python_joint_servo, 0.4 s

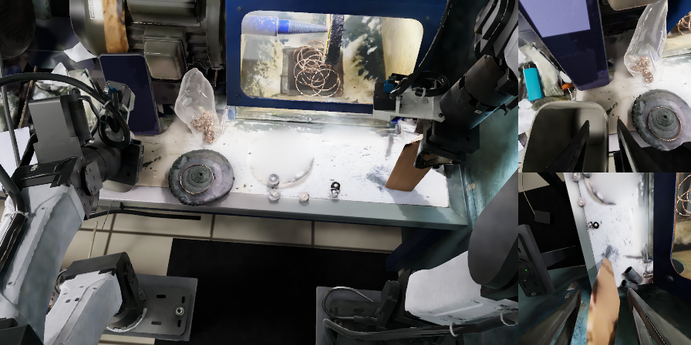R joints -12 87 72 -77 -10 -93, 251 -235 149, 1 19 -98, 99 -16 -2, 60. L joints 15 51 22 -21 13 21, 250 240 86, 67 -5 -74, -14 -99 -7, 34. Camera -85 -8 680, 46 3 -89, 7 -100 0
right.servo_j([-0.213, 1.523, 1.264, -1.349, -0.179, -1.623])
right.gripper.move(0.060)
left.servo_j([0.267, 0.886, 0.379, -0.370, 0.225, 0.358])
left.gripper.move(0.034)

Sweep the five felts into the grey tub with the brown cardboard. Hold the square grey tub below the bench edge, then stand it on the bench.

right.servo_j([-0.210, 1.532, 1.254, -1.323, -0.164, -1.616])
left.servo_j([0.266, 0.886, 0.374, -0.370, 0.220, 0.358])
